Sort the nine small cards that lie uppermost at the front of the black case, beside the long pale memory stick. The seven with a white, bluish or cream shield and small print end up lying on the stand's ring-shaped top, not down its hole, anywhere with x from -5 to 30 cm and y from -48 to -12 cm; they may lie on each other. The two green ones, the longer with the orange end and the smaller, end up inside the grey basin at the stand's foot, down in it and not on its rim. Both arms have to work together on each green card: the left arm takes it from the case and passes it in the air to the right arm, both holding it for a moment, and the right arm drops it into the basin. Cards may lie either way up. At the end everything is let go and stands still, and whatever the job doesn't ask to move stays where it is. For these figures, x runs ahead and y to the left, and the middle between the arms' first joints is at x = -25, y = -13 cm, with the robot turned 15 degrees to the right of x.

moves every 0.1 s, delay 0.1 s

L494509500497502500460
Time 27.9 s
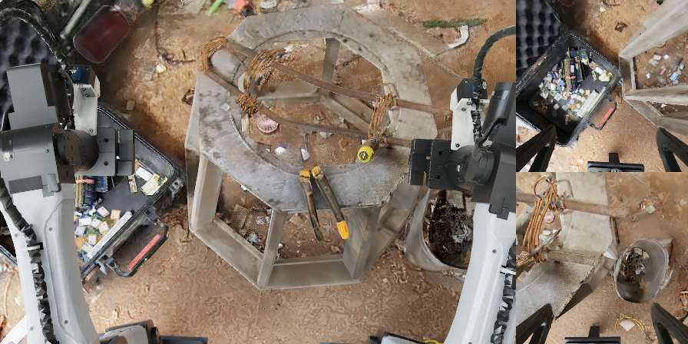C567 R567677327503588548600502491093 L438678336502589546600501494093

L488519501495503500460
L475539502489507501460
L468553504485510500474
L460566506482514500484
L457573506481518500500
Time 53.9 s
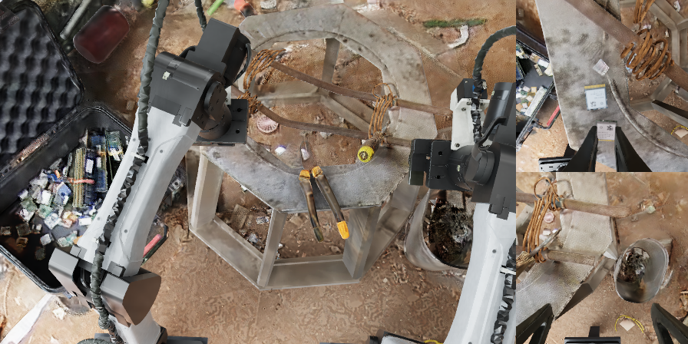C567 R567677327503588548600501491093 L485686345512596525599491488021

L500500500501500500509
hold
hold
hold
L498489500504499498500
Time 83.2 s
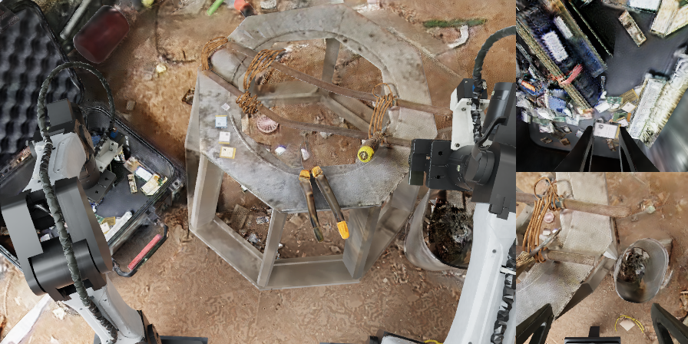C567 R567677327503588548600501491093 L413745347484599503586515452026

L559416474506494489500
L566420474508492487500
L569421476510490485500
L568422477511489484500
L567422477512488484500
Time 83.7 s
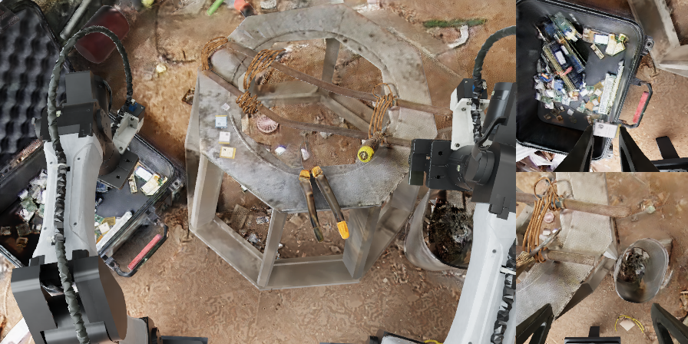C567 R567677327503588548600501491093 L435714342493599515589513456026

L567422476512487484500
L568428476511487484500
L567433476509486484500
L567448477505487484500
L566459480501487484500
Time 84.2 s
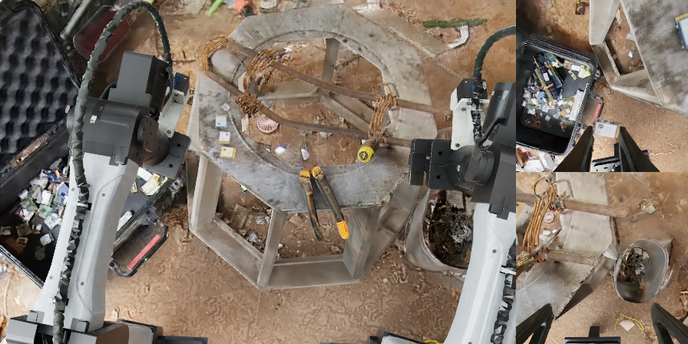C567 R567677327503588548600501491093 L464686338507594533593506463026

L560478485496487486500
L556490490494488488500
L539504492492489493500
L526511494491491497500
L511513496492492499500
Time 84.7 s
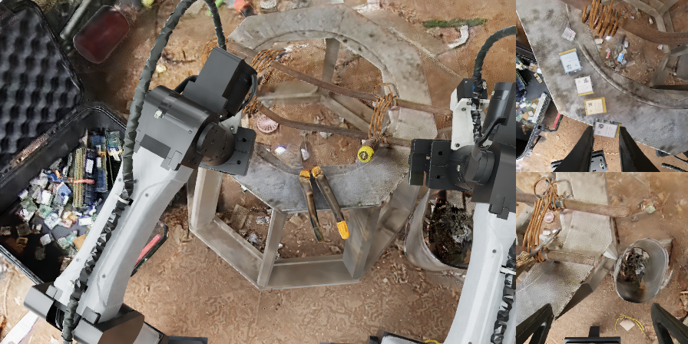C567 R567677327503588548600501491093 L488682334516594529595493470026

L504511497493494501500
L501504497496496500500
L500501496497498499500
L501498496
L500496497
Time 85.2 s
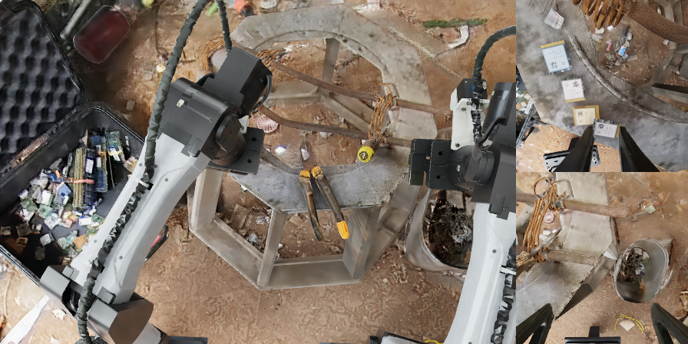C567 R567677327503588548600501491093 L490687334513597523597493476026

L501496497
L501496497
L502496497
L501496498
L500496500
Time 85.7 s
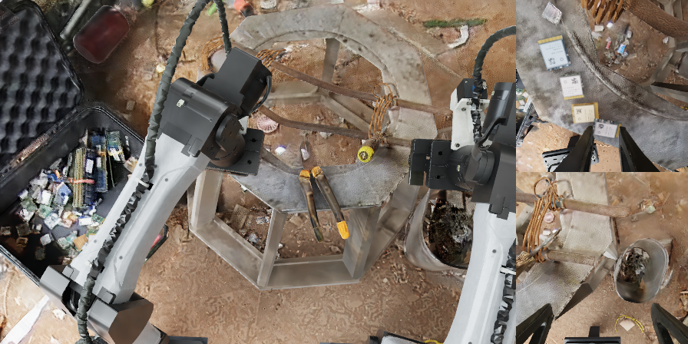C567 R567677327503588548600501491093 L490687334513597521597492476026

L500496500
L500496500
L500497500
L500498500
hold
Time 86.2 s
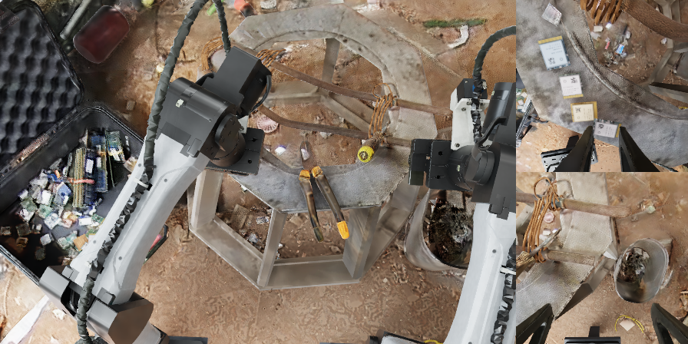C567 R567677327503588548600501491093 L490686334514597522597491476026

hold
hold
L499499500501500500514
L499499500501500500510
L499499500501500500505
hold
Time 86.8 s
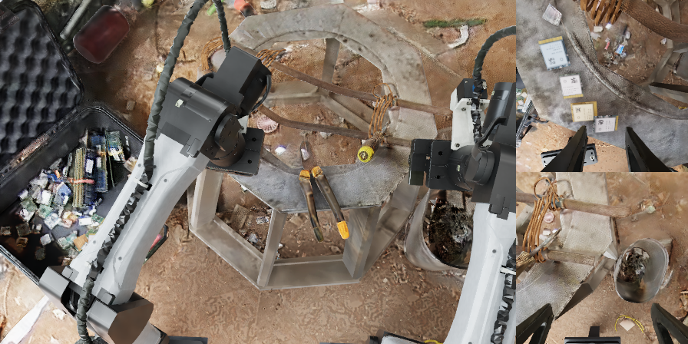C567 R567677327503588548600501491093 L490686334514597522597491476037

hold
hold
hold
L499491501504500498495
L498480501508499495495
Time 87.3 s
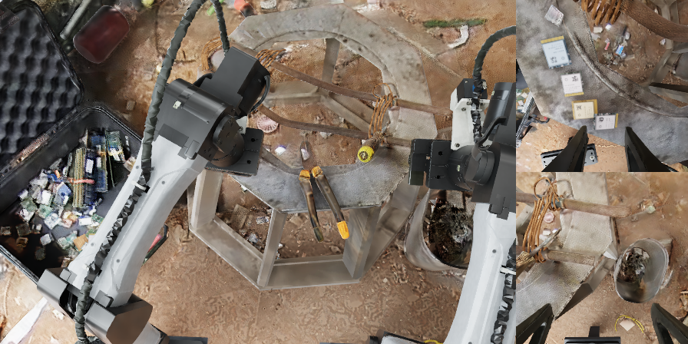C567 R567677327503588548600501491093 L490686333514596522597491476035

L485476502509496494494
L473476504510493495500
L451490506507486497500
L435505505503482500500
L425528501498478501500
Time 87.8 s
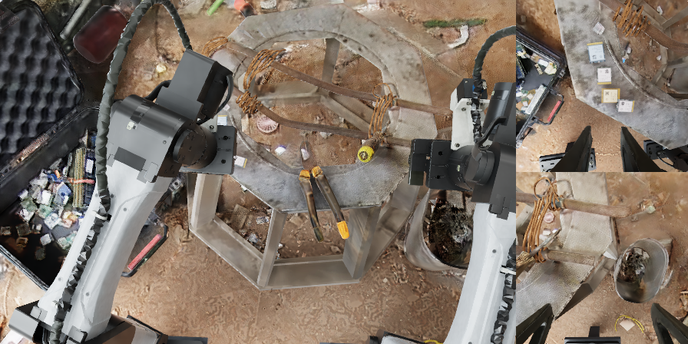C567 R567677327503588548600501491093 L479679332516593534598488486029

L425539498497477500500
L430553494496478498500
L435557494497479497500
L439560495497480496500
L440560497498480496500
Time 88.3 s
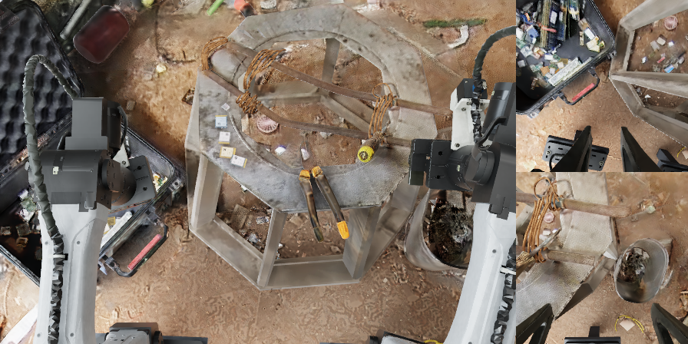C567 R567677327503588548600501491093 L446698325503596529596489526029

L439560498498480496500
L437560498499481497500
L438561499499482497500
L439565501499483498500
L450571507499487498500
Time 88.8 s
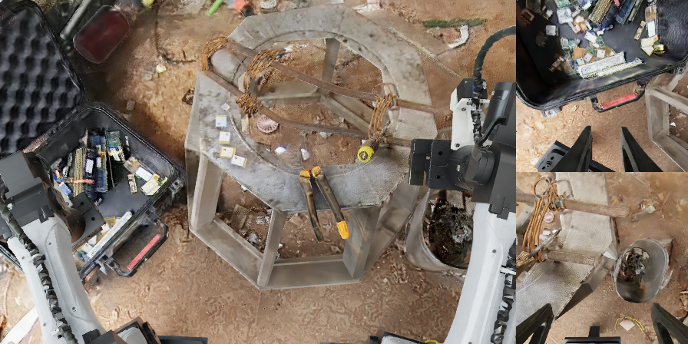C567 R567677327503588548600501491093 L420724317500598520579488560029

L459574512501491499500
L473569518503496501500
L481563522505498502500
L487545522506500503500
L490532519506500503500
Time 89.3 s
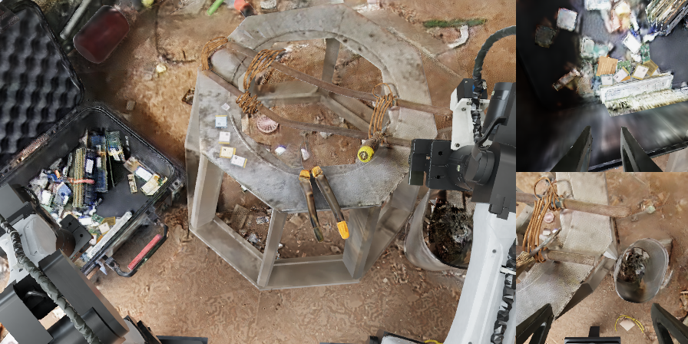C567 R567677327503588548600501491093 L409752317501599515571488569029

L493517515505500502500
L496510509503500501500
L500507504
L503507501
L504507499
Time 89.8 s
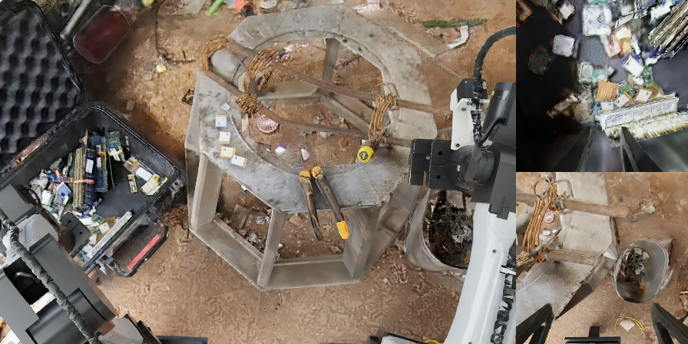C567 R567677327503588548600501491093 L405757321497598521571488569029

L505508498498500497500
L505507498498500497500
L504504499
L502502499
hold
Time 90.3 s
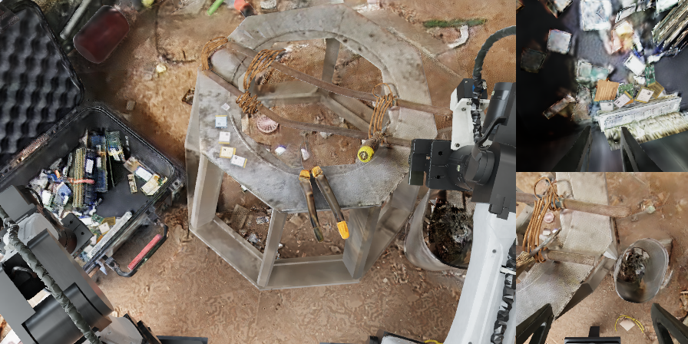C567 R567677327503588548600501491093 L406758321499598520571487569029

hold
hold
L501509501499497498500
L500517502498494496500
L500521503498493496500
L499518505499493497500
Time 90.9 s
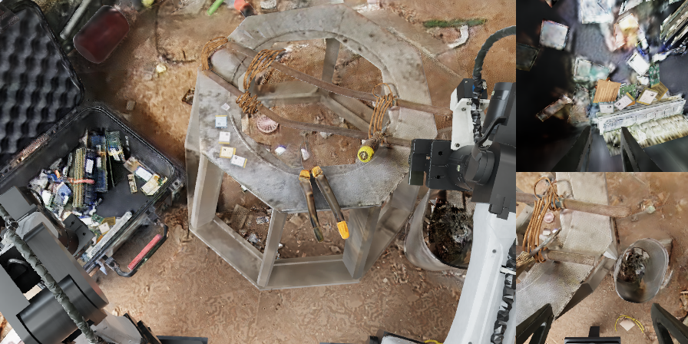C567 R567677327503588548600501491093 L407762321502598517569486571029

L497510507501495499500
L497506507502497500500
L498502506
L498500505
L499499503
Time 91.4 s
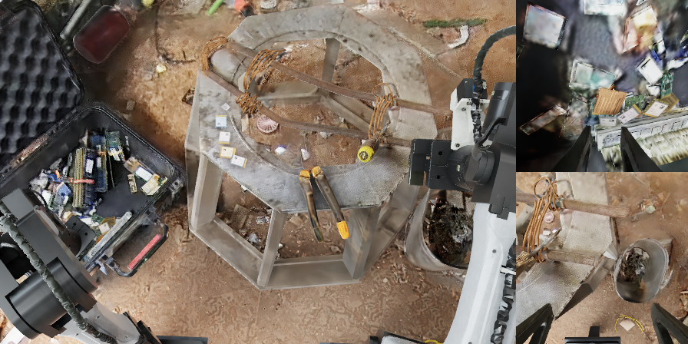C567 R567677327503588548600501491093 L407766322503598517565485575029

L499499502
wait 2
L499501502
L499502503
L499505503
L499506503
L498505502
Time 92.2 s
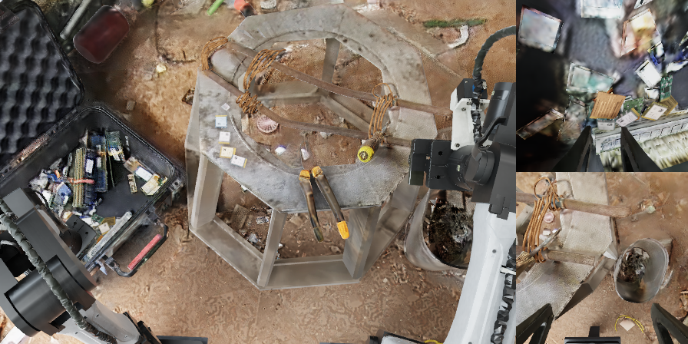C567 R567677327503588548600501491093 L407767322503598518565485575029

L498504502
L499503502
L499503501
L500502500500500501495
L500501500500500500495
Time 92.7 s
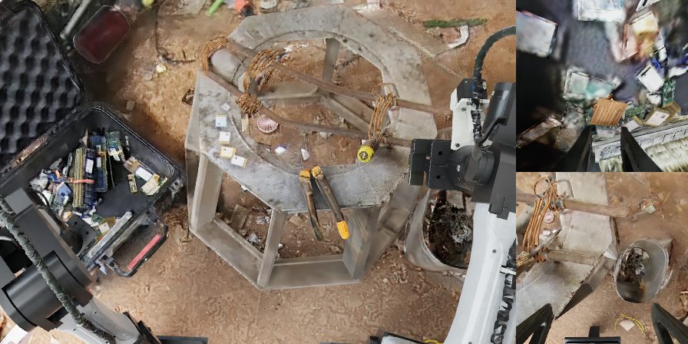C567 R567677327503588548600501491093 L406769323503598518565485575028

L500501500500500500490
L499501499500500500490
L499500500500500500490
L499500499500500500491
L499500499500500500495
